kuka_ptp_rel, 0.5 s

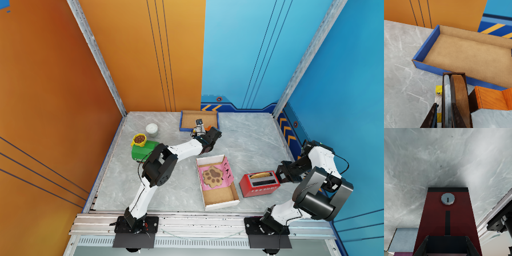R joints -35 89 65 -81 -15 45, 190 -387 111, -5 36 -93, -99 -14 0, 36. L joints -45 127 96 -17 -51 -42, 472 16 118, 84 26 -47, 30 -95 0, 16. Camera -123 40 882, 64 1 -77, 1 -100 0

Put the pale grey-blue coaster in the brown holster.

R: GRIP(0.0)
L: PTP_REL {A1 -4.02, A2 -6.67, A3 4.47, A4 -16.03, A5 -3.16, A6 -6.51}
L: GRIP(15.4)
